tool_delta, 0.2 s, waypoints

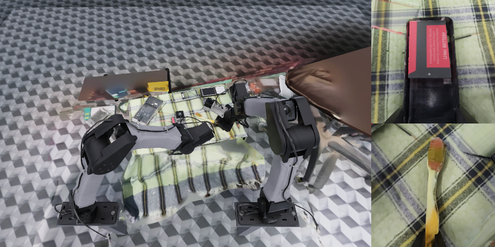R 114 830 525, -47 85 24, 47 1 88, 11. L -38 830 457, -14 78 61, 98 4 18, 53. Camera 846, -2 85 53, 100 2 0

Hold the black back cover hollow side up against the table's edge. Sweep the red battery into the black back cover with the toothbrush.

R500500500500500500489 L500509501497500499484
